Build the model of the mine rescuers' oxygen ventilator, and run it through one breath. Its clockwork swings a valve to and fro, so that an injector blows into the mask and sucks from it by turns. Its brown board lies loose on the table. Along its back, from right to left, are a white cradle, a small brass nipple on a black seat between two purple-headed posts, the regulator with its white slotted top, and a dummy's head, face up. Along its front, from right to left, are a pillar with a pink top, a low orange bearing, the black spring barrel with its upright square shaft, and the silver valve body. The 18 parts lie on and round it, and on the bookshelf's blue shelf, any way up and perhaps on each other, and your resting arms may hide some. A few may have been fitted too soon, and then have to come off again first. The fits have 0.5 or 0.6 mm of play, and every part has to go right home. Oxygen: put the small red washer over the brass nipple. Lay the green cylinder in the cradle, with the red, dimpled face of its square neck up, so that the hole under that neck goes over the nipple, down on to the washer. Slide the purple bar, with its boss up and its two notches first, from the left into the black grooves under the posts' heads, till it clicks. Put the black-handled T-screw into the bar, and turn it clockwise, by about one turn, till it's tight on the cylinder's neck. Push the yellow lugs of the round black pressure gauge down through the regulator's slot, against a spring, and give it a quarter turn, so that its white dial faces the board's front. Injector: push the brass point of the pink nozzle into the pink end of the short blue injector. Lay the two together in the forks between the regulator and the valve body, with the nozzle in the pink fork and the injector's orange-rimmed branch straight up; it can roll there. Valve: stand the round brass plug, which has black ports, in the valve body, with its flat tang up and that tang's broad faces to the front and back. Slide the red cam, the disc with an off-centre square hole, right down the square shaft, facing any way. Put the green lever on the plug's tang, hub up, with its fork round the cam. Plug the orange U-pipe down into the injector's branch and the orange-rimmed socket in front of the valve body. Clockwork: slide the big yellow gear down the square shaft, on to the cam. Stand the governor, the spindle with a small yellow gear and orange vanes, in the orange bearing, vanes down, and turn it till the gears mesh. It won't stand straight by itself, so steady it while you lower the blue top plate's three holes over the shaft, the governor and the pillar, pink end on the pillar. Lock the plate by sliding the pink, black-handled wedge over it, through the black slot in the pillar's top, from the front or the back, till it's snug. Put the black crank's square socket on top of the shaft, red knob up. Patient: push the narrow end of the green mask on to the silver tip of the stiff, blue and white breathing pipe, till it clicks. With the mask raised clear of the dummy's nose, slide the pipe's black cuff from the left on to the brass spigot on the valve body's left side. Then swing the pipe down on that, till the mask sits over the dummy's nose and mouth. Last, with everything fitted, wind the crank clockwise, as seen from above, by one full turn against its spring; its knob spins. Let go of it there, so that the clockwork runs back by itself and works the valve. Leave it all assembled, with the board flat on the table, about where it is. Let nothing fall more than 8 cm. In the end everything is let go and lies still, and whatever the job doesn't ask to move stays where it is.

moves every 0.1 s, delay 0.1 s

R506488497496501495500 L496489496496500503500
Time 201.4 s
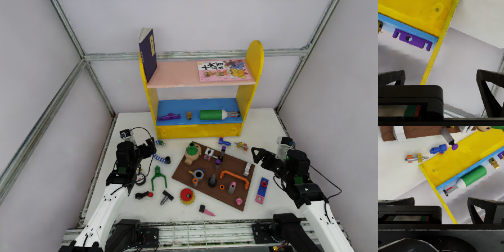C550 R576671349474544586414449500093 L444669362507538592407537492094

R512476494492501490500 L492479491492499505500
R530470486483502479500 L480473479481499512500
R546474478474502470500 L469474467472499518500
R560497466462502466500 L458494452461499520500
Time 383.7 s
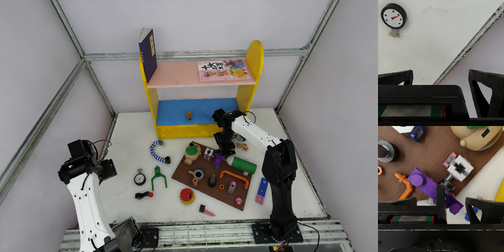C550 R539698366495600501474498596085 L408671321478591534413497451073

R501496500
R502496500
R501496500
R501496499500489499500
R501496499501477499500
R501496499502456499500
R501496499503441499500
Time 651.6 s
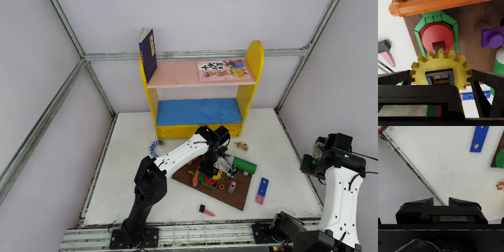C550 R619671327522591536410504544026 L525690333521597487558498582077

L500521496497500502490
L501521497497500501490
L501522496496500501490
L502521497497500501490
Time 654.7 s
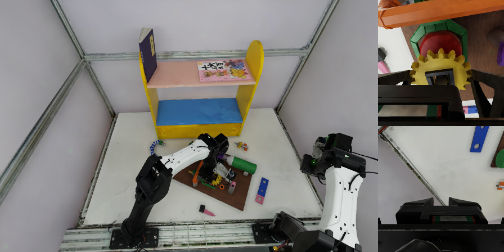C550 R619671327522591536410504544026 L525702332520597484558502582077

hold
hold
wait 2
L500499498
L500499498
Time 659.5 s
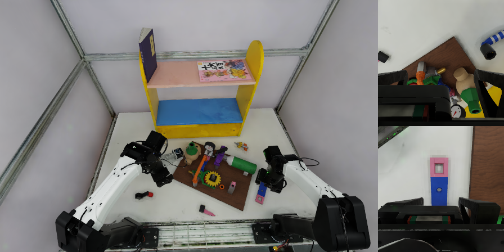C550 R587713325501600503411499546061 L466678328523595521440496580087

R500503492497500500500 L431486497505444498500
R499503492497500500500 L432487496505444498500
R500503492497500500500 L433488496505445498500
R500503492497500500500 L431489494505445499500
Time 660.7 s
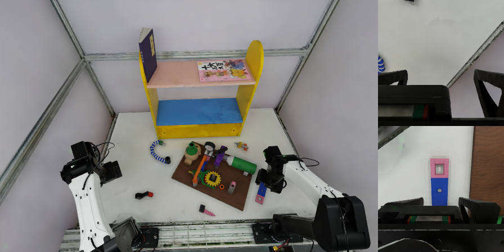C550 R587713325501600503411499546061 L411674320485594532411501454087

R500502493 L487485504505495507500
R500502493 L487485504505496507500
R500502493 L487485504505496507500
R500502493 L488485504505497507500
R500502494 L488485504505497507500
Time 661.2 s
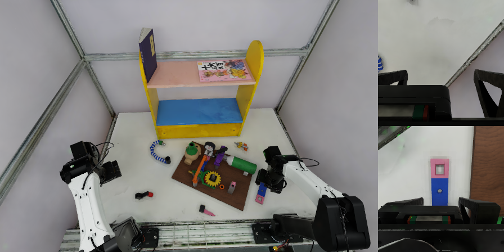C550 R587713324501600502411500546061 L411674320484593532412501453087

R500501496 L488485505505497507500
R500500498 L488485505505497507500
L488485504505497507500
L488485505505497507500
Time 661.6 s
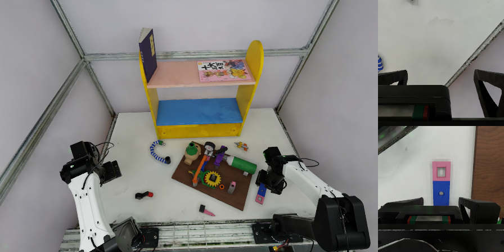C550 R587714323501600500411501546061 L411674320484593532412501453087

L488485504504497507500
L488485504505497507500
L488486504505497507500
L488486504504497507500
L488486504504497507500
L488486504504497507500
L488486504504497507500
L488486504504497507500
L490488504504497506500
L493493502503497504500
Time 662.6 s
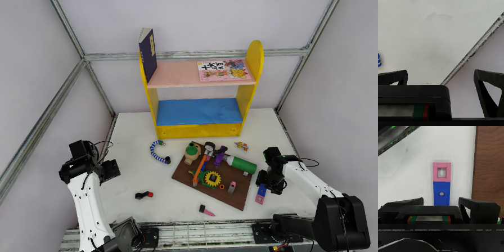C550 R587714323501600500411501546061 L409671321480592534412499452087

L496496500502498502500
L497497500
L498497500
L498497500
R500503501 L498498499
R499506501 L498498499
R499509501 L498497499
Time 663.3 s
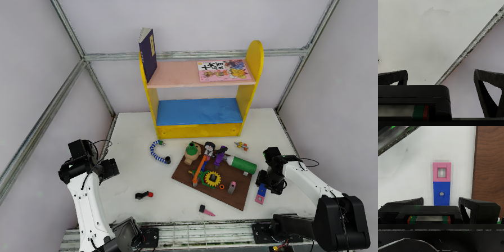C550 R587714323501600500411501546061 L408671321479592534413498452087

R499511501 L499498500
R499512502 L499498499
R499510503502501501500 L499498499
R499510504 L499498499
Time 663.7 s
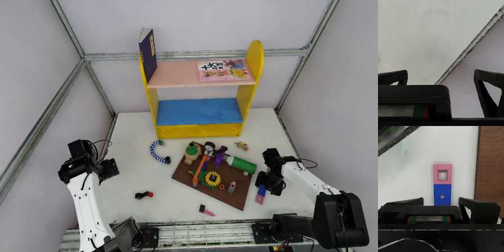C550 R587717322501600499411501546061 L408671321479592534413498452087

R499510504 L499498500
R500511504 L499498499
R500511503 L499498499
R500511503 L499498499
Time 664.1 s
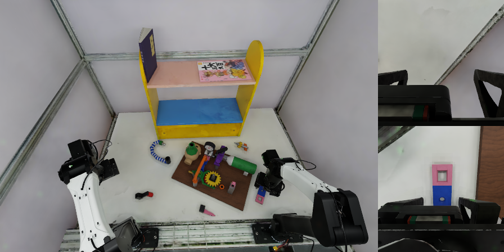C550 R587720322501600499411501546061 L408671321479591535413498452087

R499508504 L499498499
R499505504 L499498499
R499503503 L499498499
R500502502 L499498499
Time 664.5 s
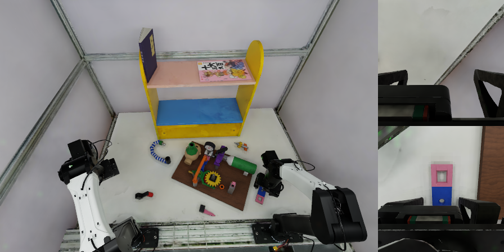C550 R587721323501600500411501546061 L408671321479591535413498451087

R500502501
R500502501
R500502501
R500502501
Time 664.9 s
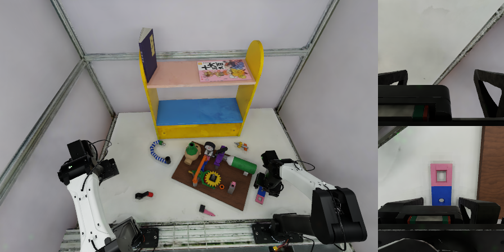C550 R587721323501600500411501546061 L408670321478591535413498451087

R500502501
hold
hold
hold
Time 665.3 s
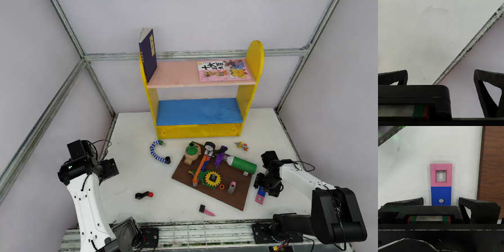C550 R587722323500600500411500546061 L408670321478591535413498451087

R500501501
R500503501500499499500
R500506500
R500509499
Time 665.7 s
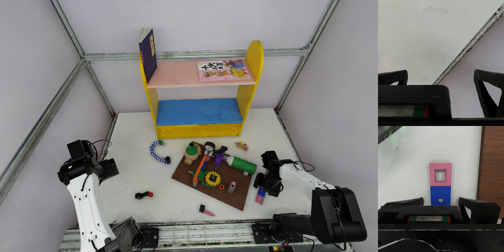C550 R587722323500600501411500546061 L408670321478591535413498451087

R500507499
R500504501
R500504499499500500460
R500504499499500500460
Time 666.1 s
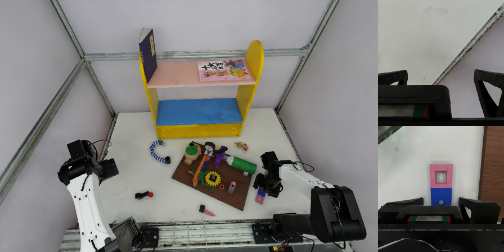C550 R588723323501600500411501546043 L408670321478591535413498451087

R499503500500500500479
R499501500500499500489
R499500499500499500489
R500501498499500500489
hold
hold
R500500499
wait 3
R500499499
R500498500
R500492499
R500486499
R500472499
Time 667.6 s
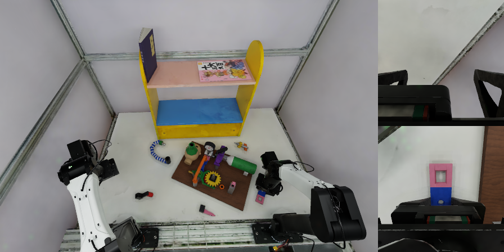C550 R587723322501600500411501546034 L408670321478591535413498451087

R500460502
R500466503
R500479499
R500492494
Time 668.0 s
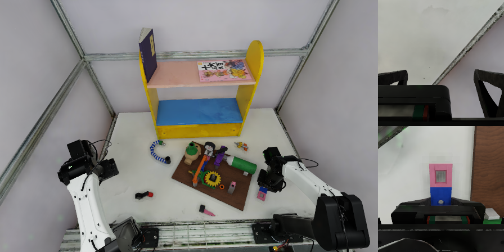C550 R587714324501600502411500546034 L408670321478591535413498451087

R500494496
R500494500
R500494501
R500494502
